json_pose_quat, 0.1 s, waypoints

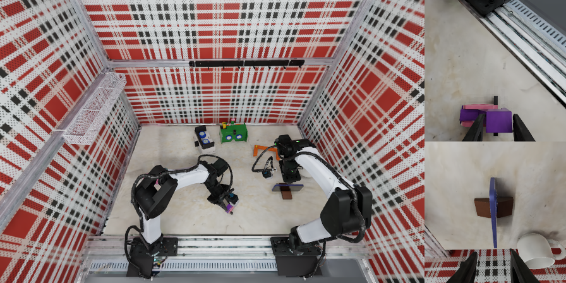R 256 -304 147, 2 -26 -97, 100 -1 2, 34. L 154 -19 74, -46 -53 -71, -76 65 1, 34. Camera -122 51 885, 63 0 -77, 0 -100 0
{"right": {"position": [0.256, -0.304, 0.147], "rotation": [0.099, 0.705, 0.697, -0.085], "gripper": 0.034}, "left": {"position": [0.154, -0.019, 0.074], "rotation": [0.346, 0.391, -0.839, 0.154], "gripper": 0.034}}

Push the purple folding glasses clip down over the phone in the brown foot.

{"right": {"rotation": [0.100, 0.706, 0.697, -0.082]}, "left": {"position": [0.155, -0.019, 0.074], "gripper": 0.055}}
